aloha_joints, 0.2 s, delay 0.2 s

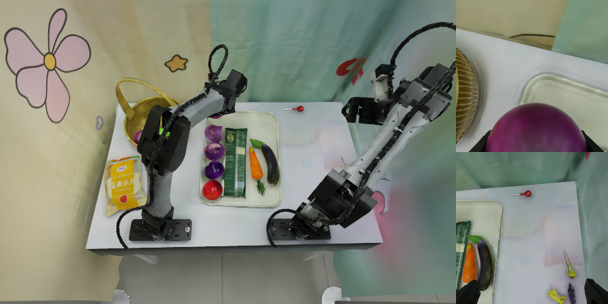R joints -44 77 98 -84 -29 -35, 251 -358 332, 61 7 -79, 0 -100 -9, 93. L joints -32 112 87 -42 -28 -42, 427 56 128, 55 21 -81, 29 -96 -5, 70. Camera -199 30 902, 49 -2 -87, -1 -100 2
[-0.556, 1.948, 1.525, -0.739, -0.484, -0.729, 0.75, -0.766, 1.350, 1.705, -1.465, -0.498, -0.609, 1.00]

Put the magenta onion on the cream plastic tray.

[-0.539, 2.033, 1.566, -0.679, -0.455, -0.648, 0.68, -0.766, 1.350, 1.705, -1.465, -0.498, -0.609, 1.00]
